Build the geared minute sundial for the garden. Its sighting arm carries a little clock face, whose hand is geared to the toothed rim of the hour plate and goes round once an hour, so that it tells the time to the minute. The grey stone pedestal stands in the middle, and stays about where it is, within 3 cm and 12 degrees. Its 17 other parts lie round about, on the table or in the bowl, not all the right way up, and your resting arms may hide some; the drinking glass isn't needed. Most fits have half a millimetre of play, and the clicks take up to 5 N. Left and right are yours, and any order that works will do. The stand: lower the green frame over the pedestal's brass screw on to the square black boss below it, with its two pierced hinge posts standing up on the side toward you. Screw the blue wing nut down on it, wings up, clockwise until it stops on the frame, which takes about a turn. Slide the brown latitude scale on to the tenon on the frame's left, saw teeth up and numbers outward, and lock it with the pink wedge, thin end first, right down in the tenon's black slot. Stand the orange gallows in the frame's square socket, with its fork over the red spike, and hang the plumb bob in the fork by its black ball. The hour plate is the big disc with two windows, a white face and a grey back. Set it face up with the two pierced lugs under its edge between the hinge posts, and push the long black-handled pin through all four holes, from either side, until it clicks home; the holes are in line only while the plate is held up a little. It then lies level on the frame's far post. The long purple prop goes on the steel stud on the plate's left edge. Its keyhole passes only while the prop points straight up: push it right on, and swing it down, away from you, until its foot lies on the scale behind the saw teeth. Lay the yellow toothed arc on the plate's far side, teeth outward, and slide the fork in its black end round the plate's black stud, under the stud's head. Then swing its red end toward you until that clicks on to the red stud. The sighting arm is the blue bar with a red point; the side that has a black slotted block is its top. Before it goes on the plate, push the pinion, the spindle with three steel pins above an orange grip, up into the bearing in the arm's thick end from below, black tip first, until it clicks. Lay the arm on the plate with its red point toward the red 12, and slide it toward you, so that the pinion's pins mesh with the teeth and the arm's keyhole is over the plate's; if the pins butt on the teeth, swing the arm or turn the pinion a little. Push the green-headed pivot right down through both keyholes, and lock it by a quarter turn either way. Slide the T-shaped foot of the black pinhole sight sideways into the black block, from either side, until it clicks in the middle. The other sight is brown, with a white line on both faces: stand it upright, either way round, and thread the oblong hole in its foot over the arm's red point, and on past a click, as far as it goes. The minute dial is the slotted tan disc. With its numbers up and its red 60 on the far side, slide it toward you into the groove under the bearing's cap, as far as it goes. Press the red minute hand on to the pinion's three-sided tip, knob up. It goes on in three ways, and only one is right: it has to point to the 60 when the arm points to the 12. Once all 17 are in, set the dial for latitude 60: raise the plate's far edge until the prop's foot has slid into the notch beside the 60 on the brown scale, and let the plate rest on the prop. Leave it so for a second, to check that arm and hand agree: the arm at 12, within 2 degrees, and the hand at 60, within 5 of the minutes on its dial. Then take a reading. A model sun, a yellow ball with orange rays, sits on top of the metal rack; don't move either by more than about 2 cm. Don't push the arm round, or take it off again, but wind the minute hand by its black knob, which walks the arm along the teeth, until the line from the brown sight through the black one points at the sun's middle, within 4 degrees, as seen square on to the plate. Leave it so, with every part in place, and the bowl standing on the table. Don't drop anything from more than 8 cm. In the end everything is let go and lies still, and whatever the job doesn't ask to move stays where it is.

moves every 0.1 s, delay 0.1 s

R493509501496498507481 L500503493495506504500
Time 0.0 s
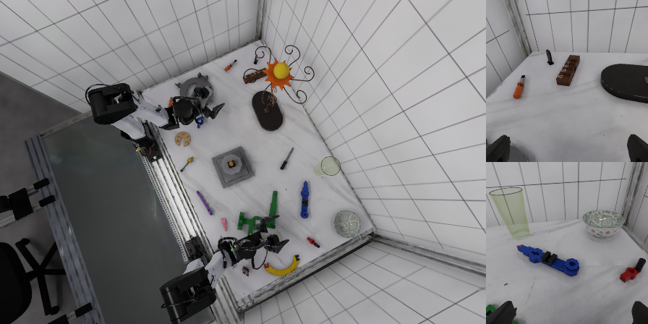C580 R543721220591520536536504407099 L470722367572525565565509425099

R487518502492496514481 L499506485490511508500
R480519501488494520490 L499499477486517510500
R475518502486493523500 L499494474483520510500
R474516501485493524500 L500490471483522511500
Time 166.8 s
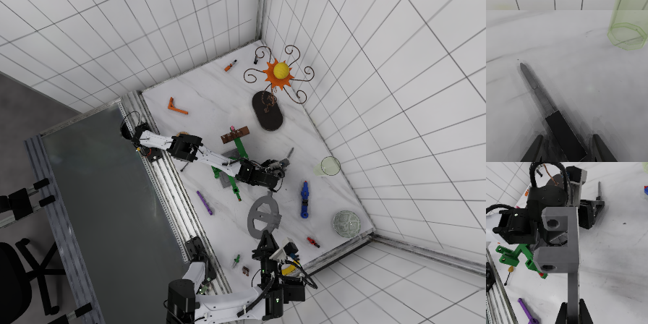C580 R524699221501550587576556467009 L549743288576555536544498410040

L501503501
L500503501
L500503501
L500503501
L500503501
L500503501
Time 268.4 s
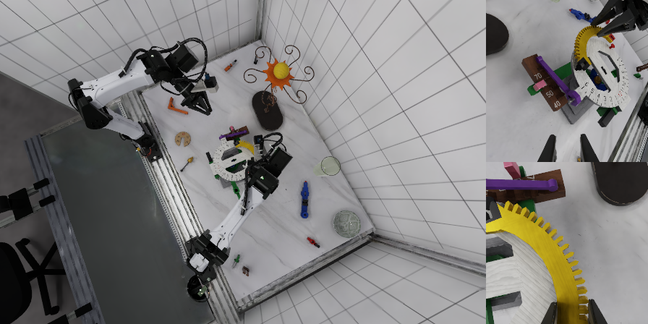C580 R517705290491586549598500518026 L468688331561561449478451415020

R503506503498501498490
R503507504498501498490
R503506503497502498490
R502506503497502498490
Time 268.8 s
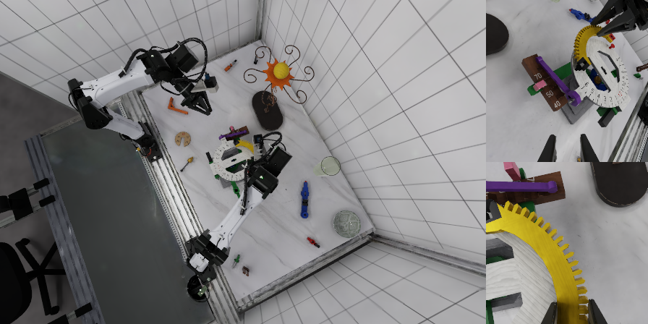C580 R517705291491587549598500518026 L468688331561561449478451415020

R501505505498501498490
R499504508
R499504509499500499490
R499504510
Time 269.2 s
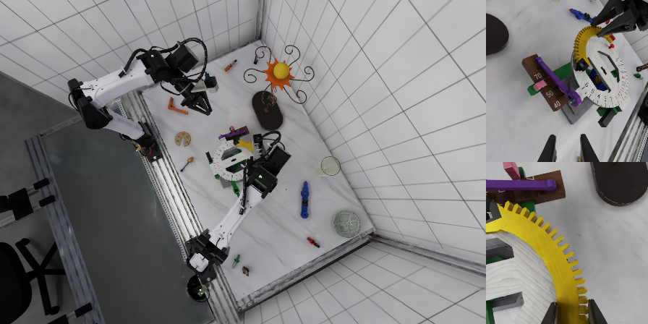C580 R516704291492587548598499518026 L468688331561561449478451415020

R499505510
R498506511
R498506511
R496505514501500501490
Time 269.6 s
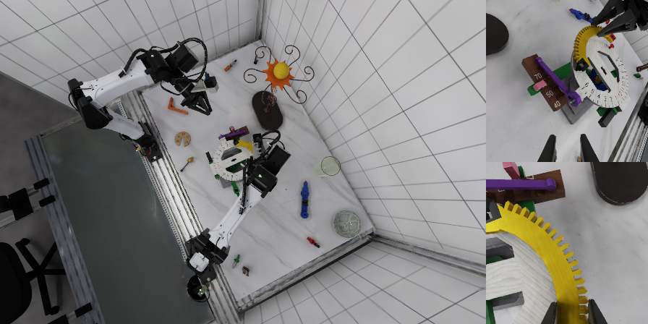C580 R516704291492588547598499518026 L468688331561561449478451415020

R494504516502499501490
R492503518503499501490
R492502519504499502490
R490501521505498502490
R500500500500500500490
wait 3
R501499496
R503498492499500500490
R505495489500499499490
R506492487500498498490
R508493486500499498490
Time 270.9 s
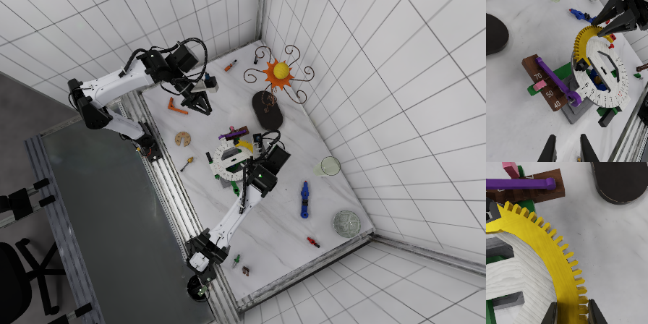C580 R517704290492588547598499518026 L468688331561561449478451415020

R510493485
R510493486501499497490
R509493487501498496490
R505494492501498497490
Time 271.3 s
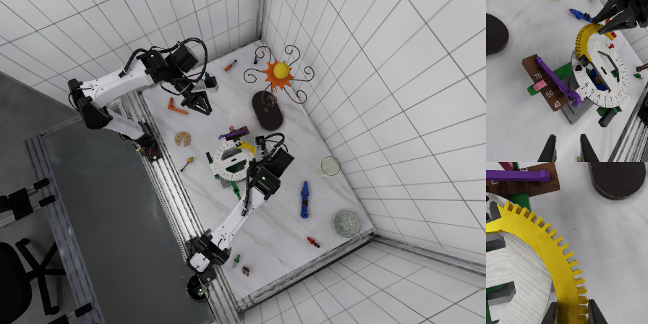C580 R519705288492588546598499518026 L468688331561561449478451415020

R503493499502499497490
R501495501502499498490
R500498502
R499500502501499500490
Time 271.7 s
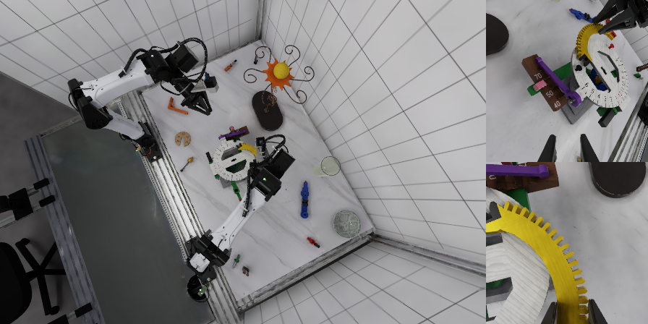C580 R520705288493588547598498518026 L468688331561561449478451415020

R498502502
R498500502
R498502502
R498504502500500501490
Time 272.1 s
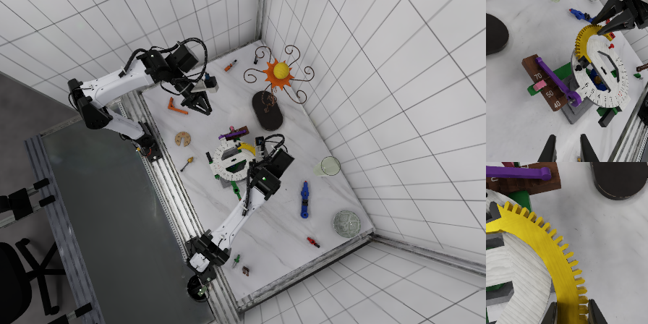C580 R519706289492588547598499519026 L468688331561561449478451415020

R499503501
hold
hold
hold
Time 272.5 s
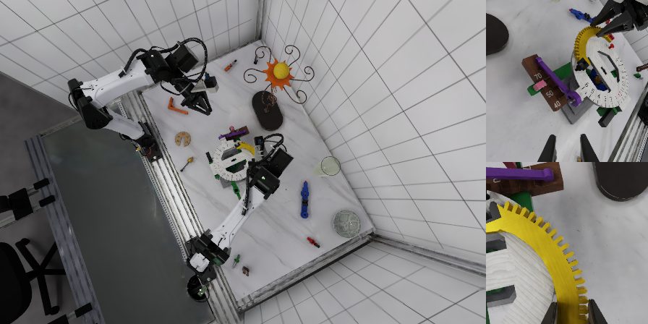C580 R518706289491588547598500519026 L468688331561561449478451415020

hold
R502501499
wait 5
R500504500
R499507501499500501490
R499508501498500502490
R500506501
R500505502499500501490
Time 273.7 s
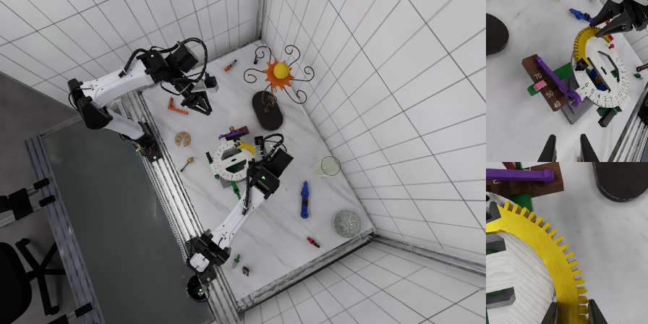C580 R518707289491587548598500519026 L468688331561561449478451415020

R500502503
R500500505500500499490
R500500505
R500500505
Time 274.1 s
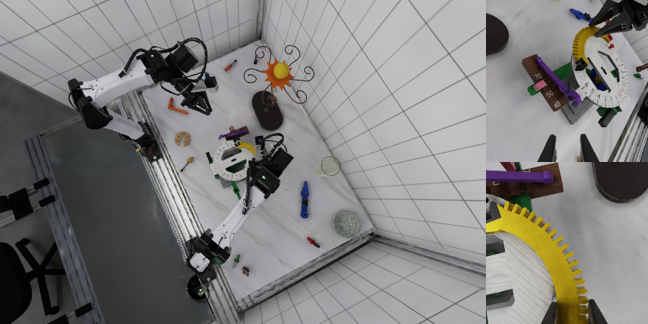C580 R518707290490587548598500519026 L468688331561561449478451415020

R500501505499501499490
R501501505
R502502505498501498490
R502502505498501497490
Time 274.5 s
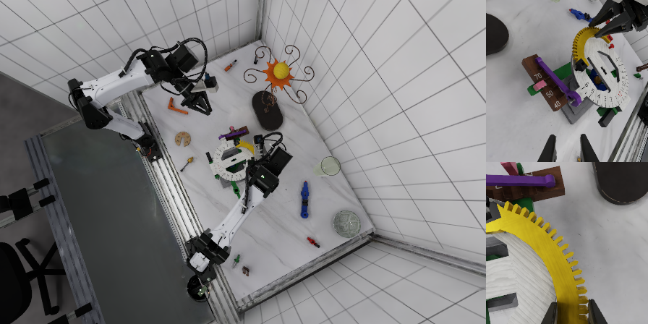C580 R517706291490587548598500519026 L468688331561561449478451415020

R502503504498501498490
R502503504498501498490
R502502504
R502502503
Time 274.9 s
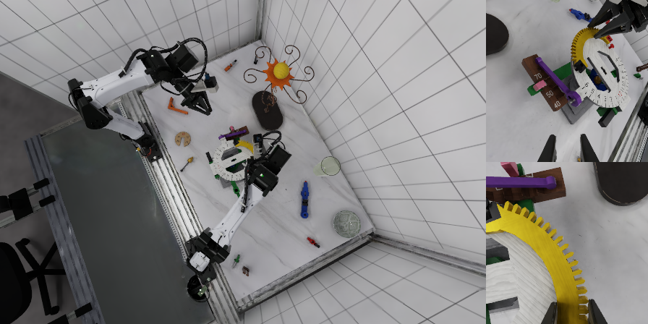C580 R517707292491587548598500519026 L468688331561561449478451415020

R500501505
R499500506500500499490
R499500507
R499500506
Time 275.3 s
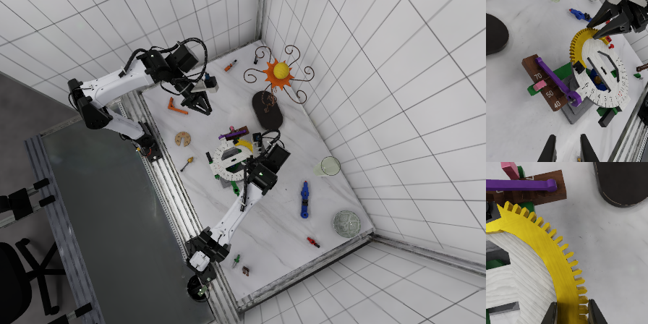C580 R516707292491587548598500519026 L468688331561561449478451415020

R500500506
R500500506
R500501506
R499499507
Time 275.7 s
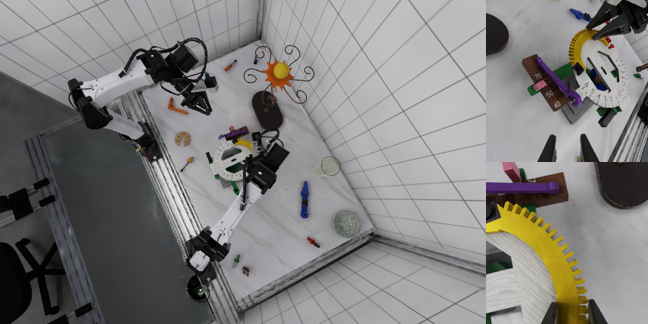C580 R515707293490587548598500519026 L468688331561561449478451415020

R497498509501499499490
R496497510502499500490
R496497509
R494496511503499501490
